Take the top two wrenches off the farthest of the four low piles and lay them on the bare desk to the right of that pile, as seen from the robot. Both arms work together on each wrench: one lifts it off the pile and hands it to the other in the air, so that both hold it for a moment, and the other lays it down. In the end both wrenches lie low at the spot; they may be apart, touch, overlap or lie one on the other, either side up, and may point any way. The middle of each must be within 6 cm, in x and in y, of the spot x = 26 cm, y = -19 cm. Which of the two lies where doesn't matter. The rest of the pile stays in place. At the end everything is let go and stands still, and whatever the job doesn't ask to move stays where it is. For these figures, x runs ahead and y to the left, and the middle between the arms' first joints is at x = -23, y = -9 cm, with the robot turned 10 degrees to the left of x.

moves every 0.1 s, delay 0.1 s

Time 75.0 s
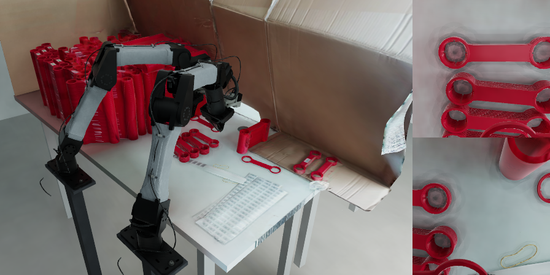C532 R512670528513596523572507431007 L486670553512598513570501428006

R499504499
R499504499
R499504499
R499504499
R500504499
R500504499
R499503499
R499503499
R499503499
R500503499
R500503499
R500503499
R499503499
R499503499
R500503499
R500503499
R500503499
R499503499
R499503499
R500503499
R500503499
R500503499
R499503499
R500503499
R500503499
R500503499
R500502499 L501500500500500500516
R500502499 L500500500500500500516
R500501500500501500505 L501500500500500500509
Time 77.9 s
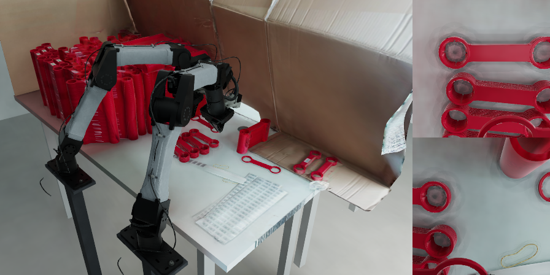C532 R512671528512597522572507431007 L486670553512598513570501428021

R500498500
R500497500
R500497499
R500501499 L499493500501500499500
R500504499 L498486500502500498500
R502509497 L494479499503500496500
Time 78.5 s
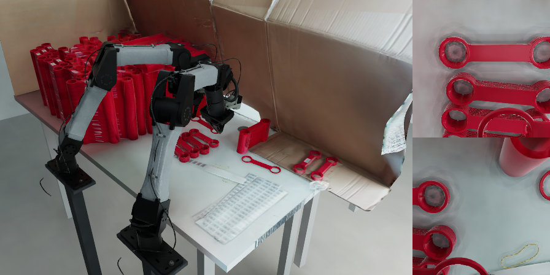C532 R512672528512597522571507430007 L486669553512598513570501428021

R503510494499500501500 L490473498504500495500
R512506483497498503500 L484476497504500496500
R523503474495495505500 L483483497504500497500
R520502477495495505500 L488493500503500499500
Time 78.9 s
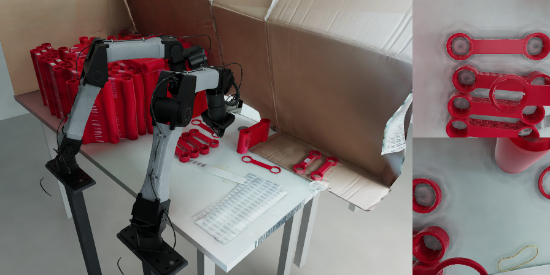C532 R514675523509598518571506429007 L482660551518597516570499428021

R523501480497493504500 L491497501503500500500
R525497483499491503500 L492499502503500500500
R526494484501491502500 L491499502504500500500
R534496482502491500500 L492497503504500499500
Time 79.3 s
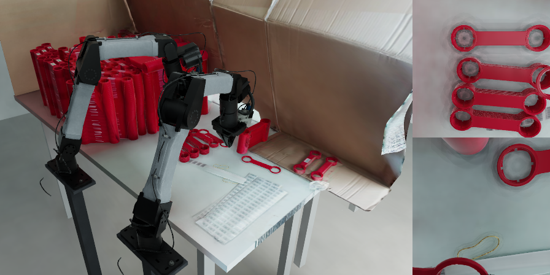C532 R522678515503599511572506431007 L480659550519597516570499428021

R535499482502491500500 L493497503504500500500
R536501481502490500500 L494498503503500500500
R525499489502491499500 L496500504
R526501491504491498500 L497501504
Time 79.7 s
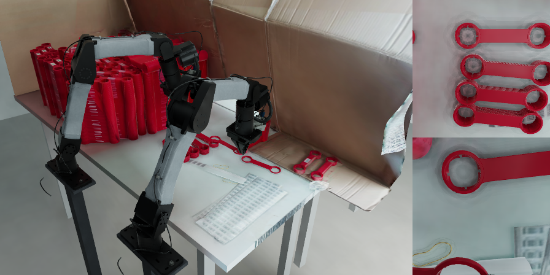C532 R533681507501599510575506434007 L478658550520596518570499428021

R529505493506490496500 L499501504
R529507494506490496500 L499501503
R525515492504491497500 L499501503
R517520495504491498500 L499501504
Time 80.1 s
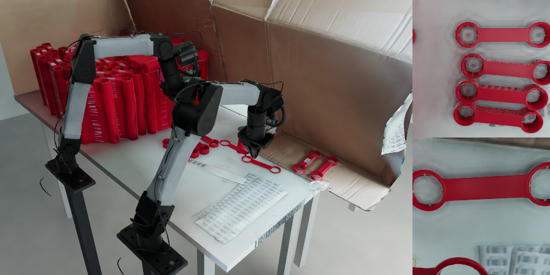C532 R543683505505599516579506439007 L478658550520596518570499428021

R512522497504491499500 L499501504
R506514497502493500500 L499501503
R504511499502495500500 L499501503
R504510501503496499500 L499501503
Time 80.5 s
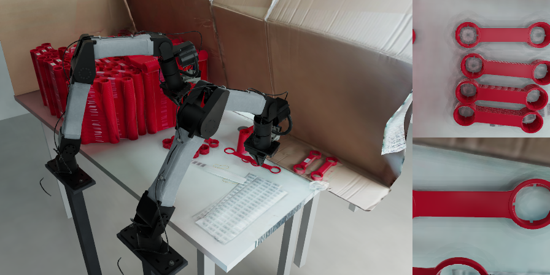C532 R546689504505598519582507443007 L478658550520596518570499428021

R504511501503497499500 L499501504
R503511499502498500500 L499501504
R502509499 L499501503
R502508500 L499501503
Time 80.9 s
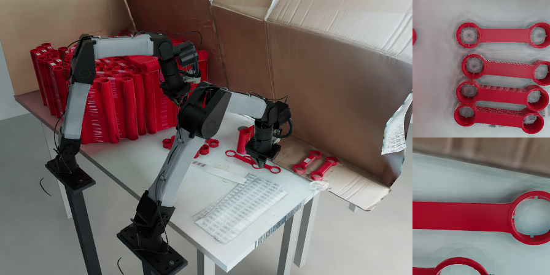C532 R547693505506598520583507444007 L478658550520596518570499428021

R502509500502498500500 L499501503
R502509500 L500501502
R501507499 L500500502
R501503499 L499500502
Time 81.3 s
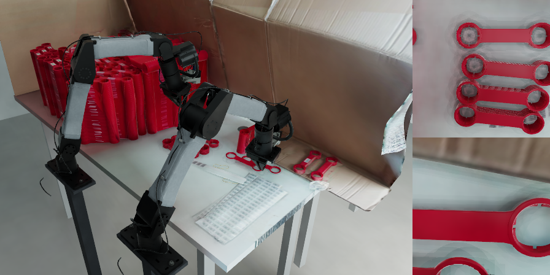C532 R547695505506598521583507444007 L478658550520596518570499428021

L499500503
L499501503
L499501503
L499501502
L500500502
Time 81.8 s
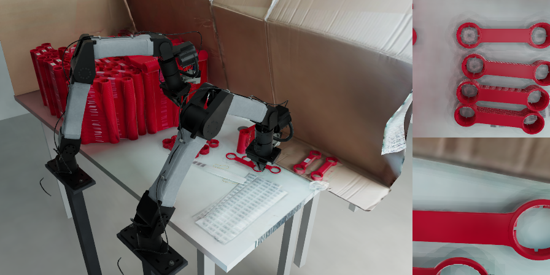C532 R548695505506597522583507445007 L478658550520596518570499428021

L500500502
L500500503
L500500503
L500500503
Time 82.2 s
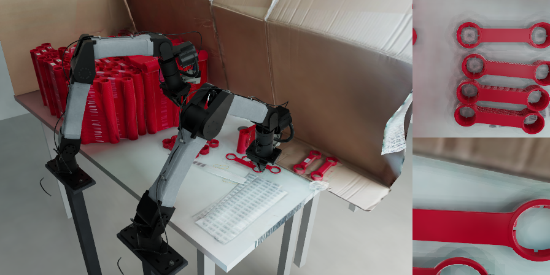C532 R548696505505597522584508446007 L478658550520596518570499428021

L500500503
L500500503
L500500502
hold
hold
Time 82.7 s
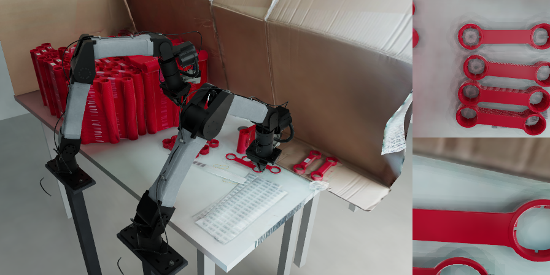C532 R548696505505597522584508446007 L478658551520596519570500428021

hold
hold
R500499500500500499520
R500499500500500499520
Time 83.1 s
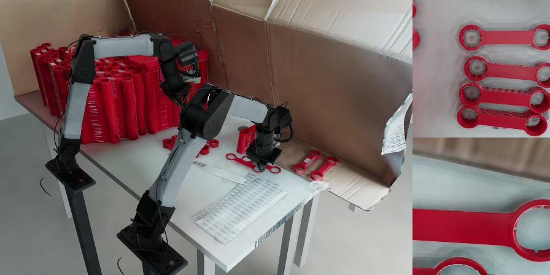C532 R548696505505597522584508446014 L478658551520596520569501428021

R500498500500500499511
R501497500
R501497500
R501497500
R502485502502500497500
R504474503504500495500
R505460504506500492500
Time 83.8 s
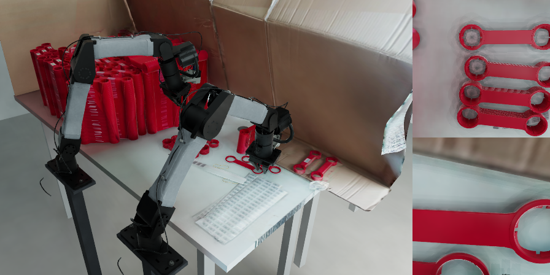C532 R548696505505597522584508446025 L478658551519596520569501428021

R507447506508500490500
R503443502508500493500
R499445498507500497500
R492451493503500500500
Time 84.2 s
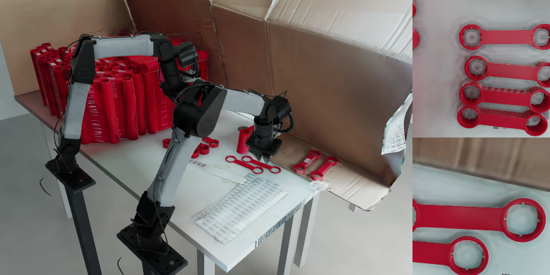C532 R547684504509596527584507446025 L478658551519596520569501428021

R491451493502500499500
R489454493501499498500
R490458494501499497500
R493466497501499497500
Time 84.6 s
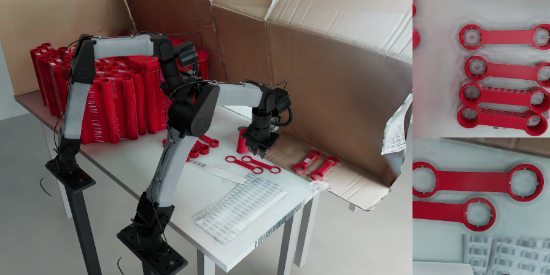C532 R542675500505597524583509445025 L478658551519596520569501428021

R496472499501499496500
R498476500502499496500
R499477500502500496500
R499479501502500496500
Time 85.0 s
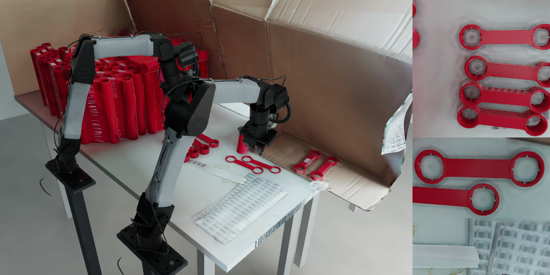C532 R540673498504597523583510445025 L478658551519596520569501428021

R500481502502499496500
R500483502501499496500
R500483502501499496500
R501483502501499496500
R501483502502500496500
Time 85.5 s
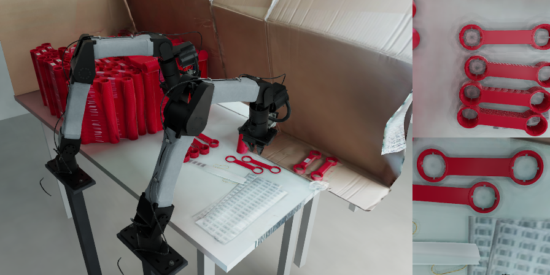C532 R540672498504597523583510445025 L478658551519596520569501428021

R501483502502500496500
R501483503502499496500
R501484503502499496500
R501484503502499496500
R501484503502499496500
R501484503502499496500
R501484503502499496500
R502485502501500496500
R502489502501500497500
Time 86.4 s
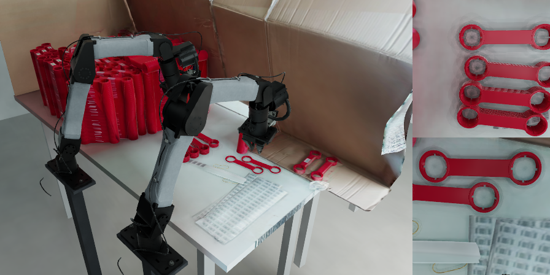C532 R540670498506597525583509445025 L478658551519596520569501428021

R502494501
R501497500
R501498500
R501497500
R501497500
R501497500
R501497501
R501498500
R501498501
R501498501
R501498501
R501498501
R501498501
R501498501
R501498501
hold
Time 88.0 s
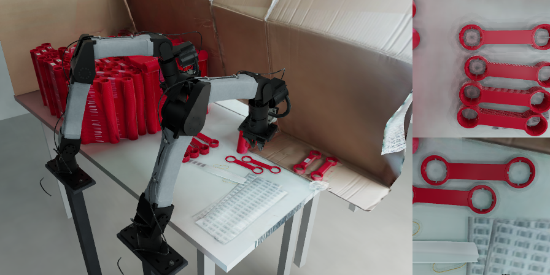C532 R541668498508596525583508445025 L478658551519596520569501428021

hold
hold
hold
hold
